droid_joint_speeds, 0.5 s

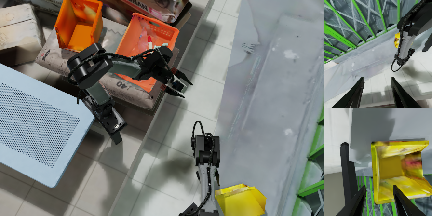R joints 46 200 126 -68 26 -5, 206 -204 -210, -18 -81 -55, 92 -34 21, 56. L joints -10 83 29 12 43 60, 303 143 196, 42 -76 -50, -89 -22 -41, 57. Camera -127 -217 1429, 23 27 -93, 76 -64 0

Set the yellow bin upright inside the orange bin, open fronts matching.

[0.00, 0.00, 0.01, -0.01, 0.00, 0.00, 0.40, -0.48, 0.49, 0.41, -0.11, -0.03, 0.19, 0.40]
